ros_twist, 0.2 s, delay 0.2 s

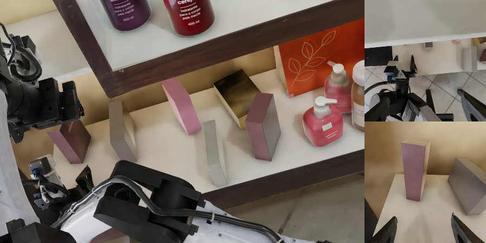R 353 316 54, 98 -4 -22, -2 -99 11, 69. L 274 224 310, 48 -1 -88, 2 -100 2, 92. Camera -298 -117 850, 67 16 -73, -6 -96 -27

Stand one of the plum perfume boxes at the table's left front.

right_twist: {linear: {x: -0.022, y: 0.034, z: 0.066}, angular: {x: 0.09, y: -0.07, z: 0.03}}
right_gripper: {position: 0.069}
left_twist: {linear: {x: 0.000, y: 0.000, z: 0.000}, angular: {x: 0.00, y: 0.00, z: 0.00}}
left_gripper: {position: 0.092}
